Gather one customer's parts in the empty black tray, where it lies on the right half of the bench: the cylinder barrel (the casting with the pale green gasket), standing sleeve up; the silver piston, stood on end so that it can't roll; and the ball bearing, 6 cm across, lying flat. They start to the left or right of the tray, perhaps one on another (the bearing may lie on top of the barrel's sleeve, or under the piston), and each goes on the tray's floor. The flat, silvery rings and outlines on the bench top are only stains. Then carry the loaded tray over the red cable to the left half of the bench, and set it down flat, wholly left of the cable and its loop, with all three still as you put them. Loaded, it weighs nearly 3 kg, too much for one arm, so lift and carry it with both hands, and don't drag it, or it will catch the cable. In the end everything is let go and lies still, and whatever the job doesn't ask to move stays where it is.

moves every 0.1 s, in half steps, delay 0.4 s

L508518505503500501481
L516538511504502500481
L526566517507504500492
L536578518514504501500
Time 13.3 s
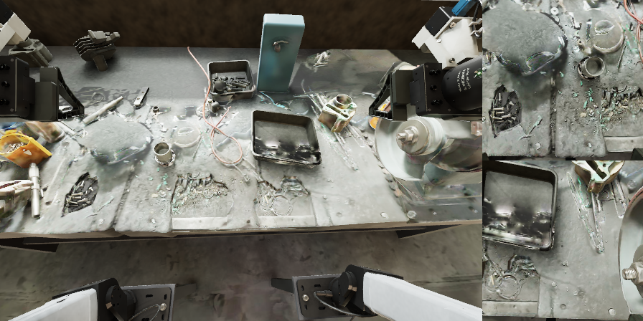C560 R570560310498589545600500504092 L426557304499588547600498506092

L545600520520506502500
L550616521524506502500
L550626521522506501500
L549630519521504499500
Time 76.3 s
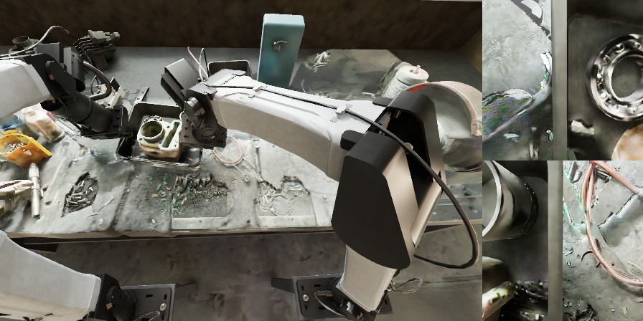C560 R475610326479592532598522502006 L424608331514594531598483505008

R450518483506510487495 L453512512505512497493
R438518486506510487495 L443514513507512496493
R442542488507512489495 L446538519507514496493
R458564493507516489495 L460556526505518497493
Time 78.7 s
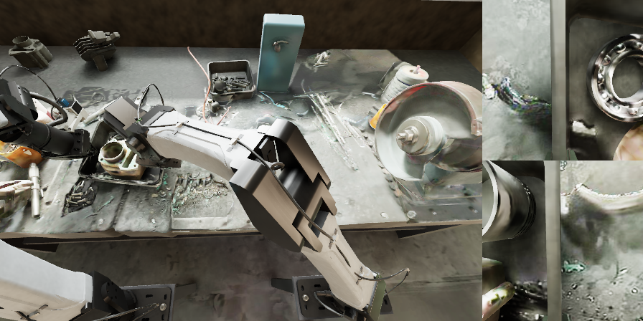C560 R448624321477591533597524502006 L397621325508594534599489506008

R515510502505500490495 L514504508502502492492
R515512502504500491495 L511504507500500493492
R515512502504500491495 L510504505500500493492
R514512503502498492495 L510504505500500493492
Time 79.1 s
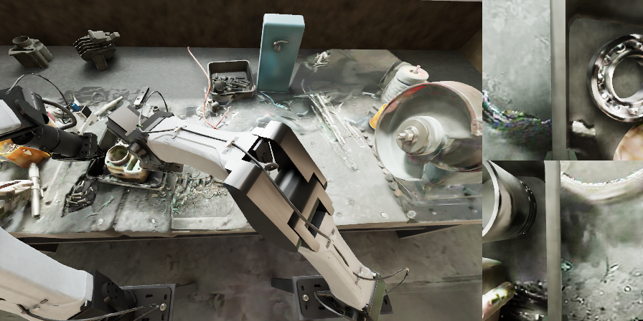C560 R450628320481592533598521498006 L399626326513594532599486502008

R513512502502498492495 L510504505500500493492
R512512500502498492495 L509504504499500494492
R511512498500498493495 L508504502
R510512497499498494495 L507502500
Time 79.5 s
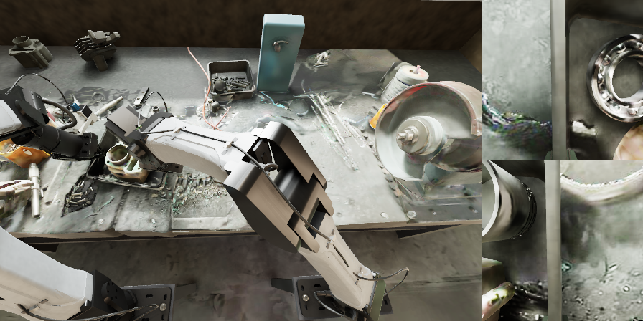C560 R450627320482592534598520498006 L399626326513594532599486501008

R507514496497496495495 L506502499
R507512496497496495495 L506502499
R505512497 L506502499
R504512495 L504502500
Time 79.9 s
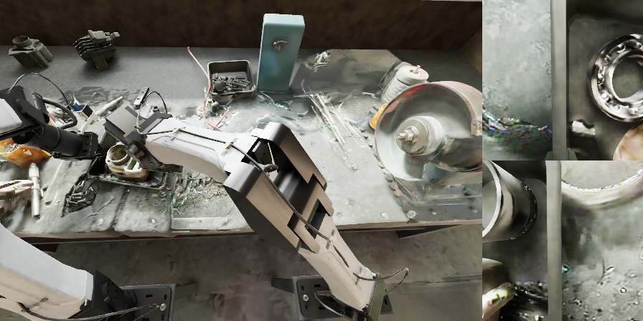C560 R450627320483592536598519498006 L399627327515593532599484501008

R505512497 L504502500
R502512496 L504502500
R502510496 L504502500
R502510496 L504502500
R502510496 L504502500
R502510496
R502510496
R501510495
